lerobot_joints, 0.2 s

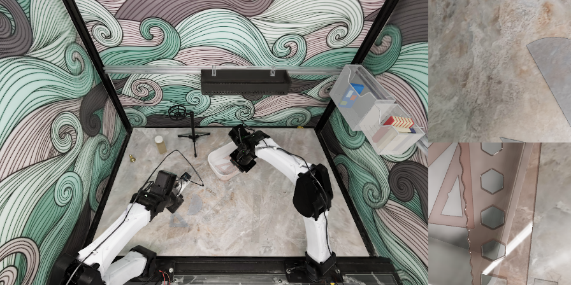R joints 33 121 108 -63 -1 79, 387 -48 120, 20 14 -97, -68 -69 -24, 31. L joints -21 60 38 -36 -3 21, 251 217 105, 51 -13 -85, -59 -77 -24, 26. Camera -121 54 884, 65 1 -76, 1 -100 0
{"right_j1.pos": 32.8, "right_j2.pos": 120.9, "right_j3.pos": 107.9, "right_j4.pos": -62.7, "right_j5.pos": -0.8, "right_j6.pos": 78.6, "right_grip.pos": 33, "left_j1.pos": -21.3, "left_j2.pos": 60.2, "left_j3.pos": 37.6, "left_j4.pos": -35.8, "left_j5.pos": -3.3, "left_j6.pos": 20.7, "left_grip.pos": 28}

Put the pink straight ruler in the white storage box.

{"right_j1.pos": 30.7, "right_j2.pos": 127.7, "right_j3.pos": 118.2, "right_j4.pos": -62.5, "right_j5.pos": -2.3, "right_j6.pos": 81.5, "right_grip.pos": 30, "left_j1.pos": -14.1, "left_j2.pos": 61.5, "left_j3.pos": 40.0, "left_j4.pos": -35.9, "left_j5.pos": 0.2, "left_j6.pos": 22.7, "left_grip.pos": 30}
